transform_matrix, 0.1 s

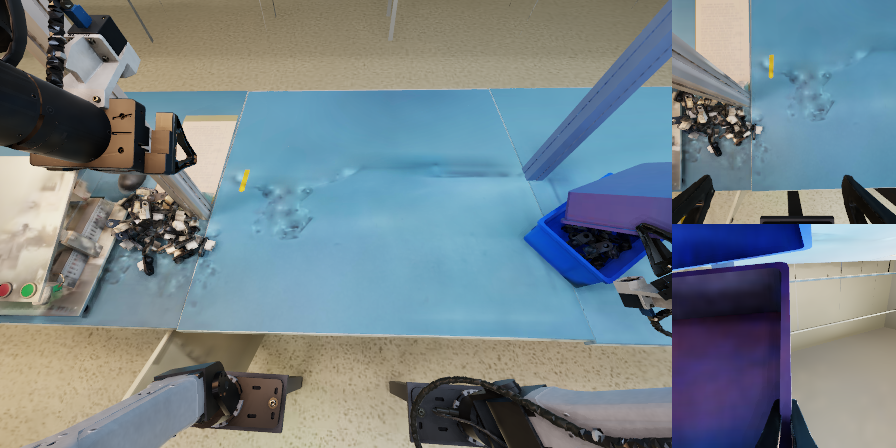R 265 -451 189, 92 39 -11, -38 92 9, 7. L 276 251 320, 48 0 -88, -1 -100 -1, 93. Camera 55 3 566, 48 5 -88, 5 -100 -3
right matrix: -0.136 -0.378 0.916 0.265 0.036 0.922 0.385 -0.451 -0.990 0.085 -0.112 0.189; gripper: 0.007
left matrix: 0.877 -0.006 0.481 0.276 -0.008 -1.000 0.003 0.251 0.481 -0.007 -0.877 0.320; gripper: 0.093

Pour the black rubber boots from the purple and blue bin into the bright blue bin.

right matrix: 0.012 -0.395 0.918 0.267 -0.294 0.877 0.381 -0.449 -0.956 -0.275 -0.106 0.204; gripper: 0.000
left matrix: 0.877 -0.005 0.481 0.276 -0.008 -1.000 0.003 0.251 0.481 -0.007 -0.877 0.320
